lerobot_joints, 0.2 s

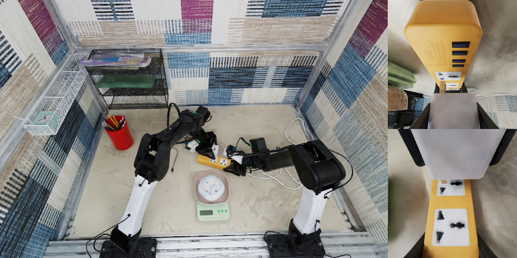R joints 15 110 44 12 -42 -40, 343 -99 17, 25 76 -60, 94 -34 -4, 50. L joints -32 137 120 -64 35 -105, 373 -36 80, -21 -55 -81, 94 -33 -2, 50. Camera -140 62 875, 64 -1 -77, -3 -100 -1
{"right_j1.pos": 15.0, "right_j2.pos": 109.5, "right_j3.pos": 44.3, "right_j4.pos": 11.8, "right_j5.pos": -42.2, "right_j6.pos": -39.7, "right_grip.pos": 54, "left_j1.pos": -31.9, "left_j2.pos": 137.1, "left_j3.pos": 120.0, "left_j4.pos": -64.3, "left_j5.pos": 34.8, "left_j6.pos": -105.3, "left_grip.pos": 55}

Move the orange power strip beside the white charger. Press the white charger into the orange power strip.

{"right_j1.pos": 15.0, "right_j2.pos": 109.5, "right_j3.pos": 44.3, "right_j4.pos": 11.8, "right_j5.pos": -42.2, "right_j6.pos": -39.7, "right_grip.pos": 37, "left_j1.pos": -32.1, "left_j2.pos": 138.2, "left_j3.pos": 117.1, "left_j4.pos": -61.4, "left_j5.pos": 34.8, "left_j6.pos": -105.3, "left_grip.pos": 37}
